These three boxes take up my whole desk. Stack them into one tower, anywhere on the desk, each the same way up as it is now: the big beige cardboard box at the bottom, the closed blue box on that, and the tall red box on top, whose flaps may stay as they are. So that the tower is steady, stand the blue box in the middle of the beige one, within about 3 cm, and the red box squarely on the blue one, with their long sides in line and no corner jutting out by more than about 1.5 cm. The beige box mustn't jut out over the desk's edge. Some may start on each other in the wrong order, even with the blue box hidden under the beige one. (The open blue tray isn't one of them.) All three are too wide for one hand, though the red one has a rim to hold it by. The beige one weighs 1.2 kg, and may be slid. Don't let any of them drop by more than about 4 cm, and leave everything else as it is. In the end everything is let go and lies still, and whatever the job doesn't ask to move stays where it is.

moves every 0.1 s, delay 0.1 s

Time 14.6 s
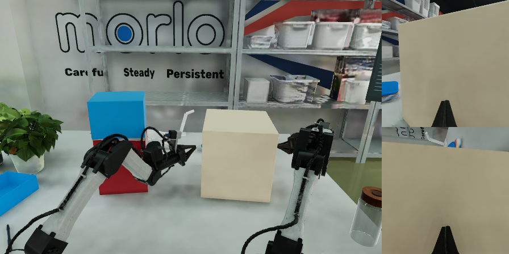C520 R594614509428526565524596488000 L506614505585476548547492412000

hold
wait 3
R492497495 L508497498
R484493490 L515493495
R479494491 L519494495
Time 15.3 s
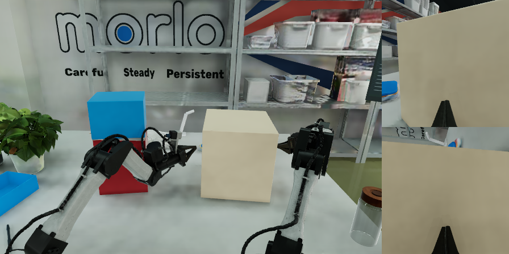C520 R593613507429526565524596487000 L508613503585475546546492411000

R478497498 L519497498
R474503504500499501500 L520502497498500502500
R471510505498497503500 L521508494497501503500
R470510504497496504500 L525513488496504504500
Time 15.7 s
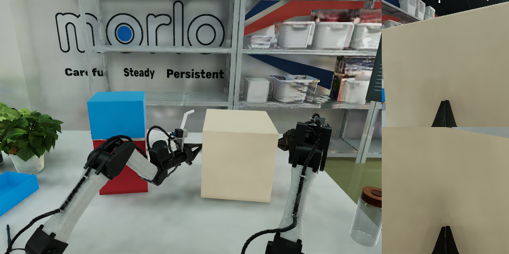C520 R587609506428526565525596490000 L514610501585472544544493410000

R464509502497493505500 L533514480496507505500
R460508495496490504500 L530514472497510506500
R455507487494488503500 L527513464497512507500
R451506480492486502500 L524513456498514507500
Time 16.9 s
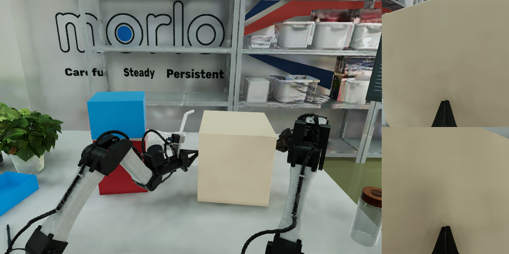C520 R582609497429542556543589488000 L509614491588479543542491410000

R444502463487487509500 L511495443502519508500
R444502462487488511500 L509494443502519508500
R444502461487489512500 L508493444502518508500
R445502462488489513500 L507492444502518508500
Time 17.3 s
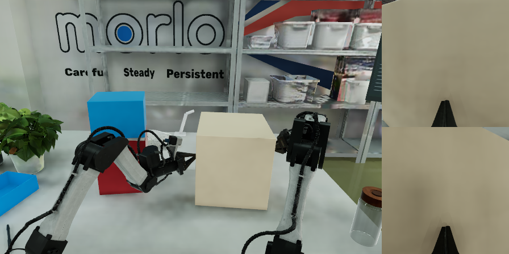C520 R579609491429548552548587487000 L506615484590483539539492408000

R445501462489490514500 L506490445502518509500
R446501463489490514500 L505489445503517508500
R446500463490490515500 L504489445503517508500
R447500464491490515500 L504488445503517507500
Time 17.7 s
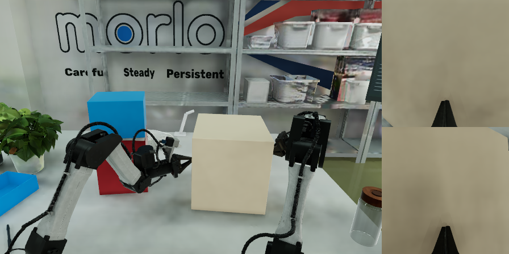C520 R575610484429550550549586485000 L503616477593489536536494407000

R447500463491490515500 L502487446503517507500
R447499463491491515500 L501486445503518506500
R448499463492491515500 L500486445503518506500
R448498463492491516500 L499485445504518505500
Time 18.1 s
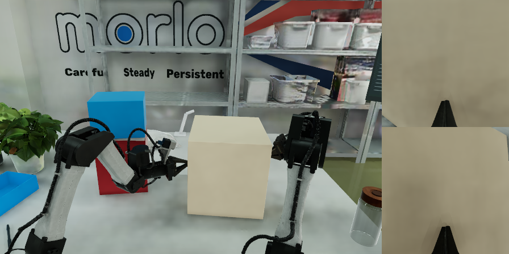C520 R571610477429550549550585485000 L499616471594495533533494406000

R448498464492491516500 L499484445504517504500
R449497464493491517500 L498483445504517504500
R449497462493492517500 L497483446505516503500
R450497461493493518500 L496482445505516503500
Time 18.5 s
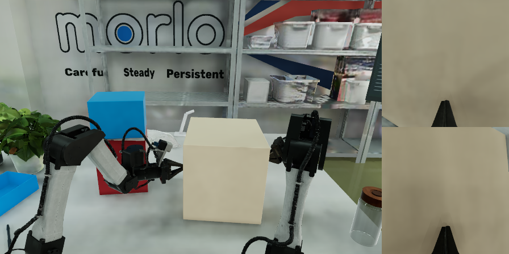C520 R567610469429551549551585485000 L495616462596501528528494404000

R450497461493493519500 L495482446505515502500
R451497461493494521500 L495481445506514502500
R452496461494495522500 L494481446506513502500
R452496460494496523500 L494480446506512501500
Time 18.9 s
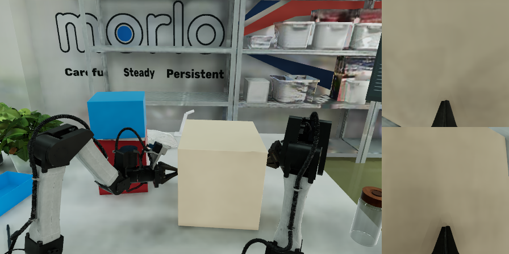C520 R562611462429549551550585487000 L490617454597506525526493404000

R453496460494496524500 L494480446507512501500
R454496460493496524500 L494480446507512500500
R455495460493495524500 L494479447508511499500
R456495459493494523500 L494479446508511498500
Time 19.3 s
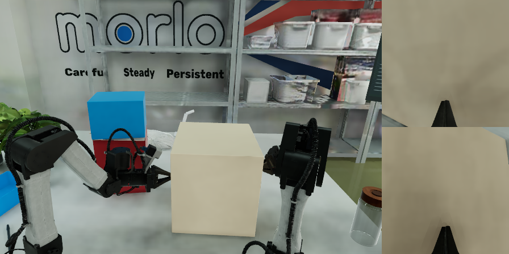C520 R557611453429546554547587488000 L485617445596510525525493404000

R457495458493494523500 L494479446508511497500
R457494457493493522500 L493479448508510497500
R457494456493492521500 L492479449508510497500
R458494456492492521500 L492479451509509497500
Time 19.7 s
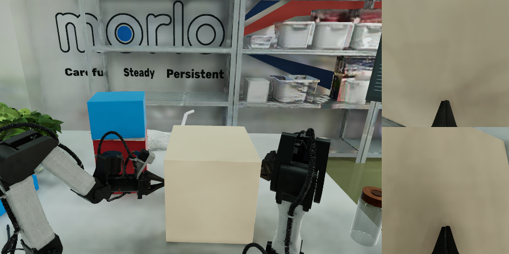C520 R552611445430544556545588488000 L480616434597512523524493403000

R458494455492492521500 L491479452509509497500
R458494453491491521500 L490479454509508497500
R458495452490491521500 L489480456509507497500
R459495452490491521500 L488481458509507498500
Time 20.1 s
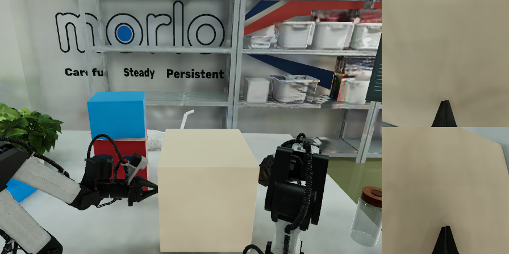C520 R548610438430543557546588490000 L476616425597513520521493403000

R460495452490491521500 L487482460508506498500
R464495461490491521500 L492483470508505498500
R465496463489491521500 L493484473508505498500
R467496465490492521500 L493485476508504498500
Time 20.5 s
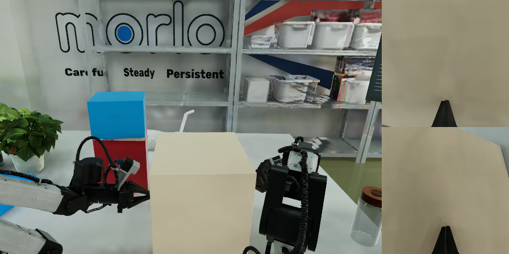C520 R543610430429543556546588490000 L472614415597516517519493402000

R468496466490492521500 L493485477508504497500
R470496471489492521500 L496486481508504497500
R473496477489492521500 L499486487508504496500
R478497483491493519500 L499487494509502496500
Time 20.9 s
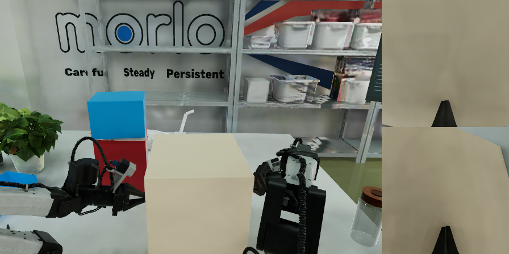C520 R541610426430543557546588491000 L470614412597517517519494402000

R482498486492493517500 L498487497509500496500
R483499488493493516500 L498487499509500496500
R486499489494494515500 L496487501508498496500
R488500491494495514500 L494488503508497497500
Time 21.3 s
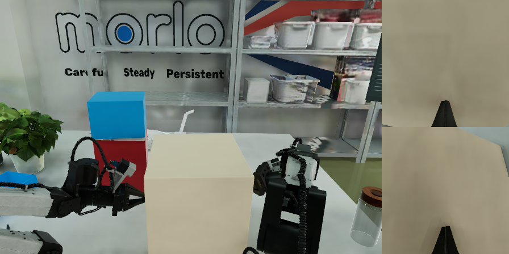C520 R541610426430543557546588491000 L470614412597517517519494402000

R491500492494496514500 L493488505508496497500
R493500493494497513500 L491488506509495497500
R492500493494497512500 L492488505508496497500
R491500494495497511500 L494490504508497497500
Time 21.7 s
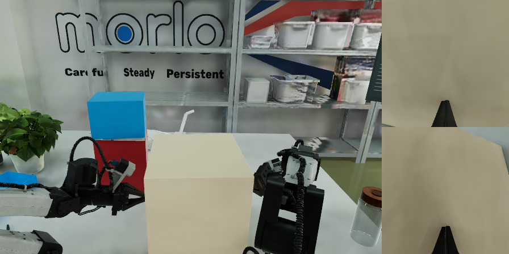C520 R541610425429542557545589491000 L469613412597516519519495402000

R491500495495497511500 L495492503506498498500
R491501495494497511500 L495494502506498498500
R491501495494497511500 L495495502505498499500
R491501495494497511500 L496495501505498499500
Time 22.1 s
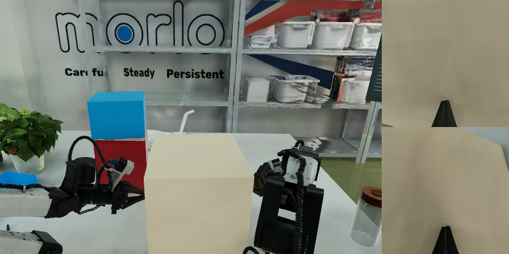C520 R541610425429541557545589491000 L469612413597515520520497402000

R492500495495497510500 L496496501504498499500
R493501495496497508500 L497498500503499499500
R495501496498498505500 L498501501
R496501497499499503500 L499503500
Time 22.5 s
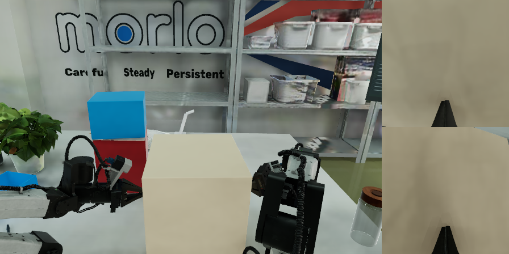C520 R540610425425538554538592489000 L468610413597512522522501402000

R497502497 L500504499
R498502498 L500504499
R499502498 L500504499
R499502499 L500504499
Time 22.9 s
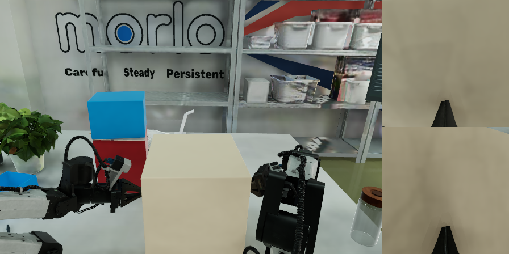C520 R539610425424536553536593489000 L468610413597511522522502402000

R499502499 L500504499
R499502499 L500503499
R500502499 L500504499
R500502499 L500503499
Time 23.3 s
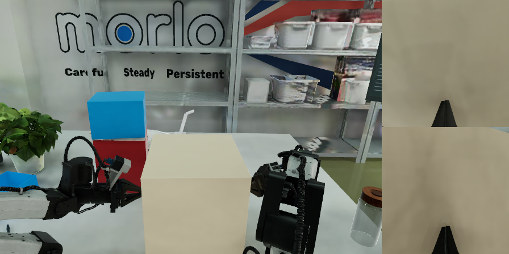C520 R539610425423536553536593488000 L468610413597511522522502402000

R500502499 L500503499
R500502499 L500503499
R500502499 L500503500
R500502499 L500503500
R498500498499495500500 L486505510498497501540
R495498497499491501500 L472508520498494501540
R485496495498488504500 L459510529499492501540
R477494495499488505500 L456508527500494500540
